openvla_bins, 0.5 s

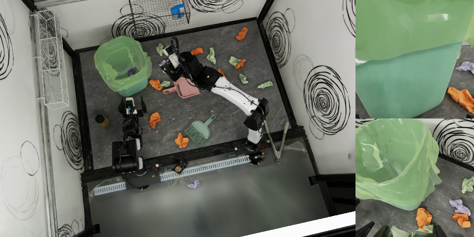R -51 -241 1124, -71 -34 62, 64 -68 37, 39. L -232 -98 1283, -8 -92 38, 100 -8 2, 92. Camera 1350, 1 -25 -97

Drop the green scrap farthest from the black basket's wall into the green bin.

30 107 135 187 70 129 0 128 128 128 128 128 128 255
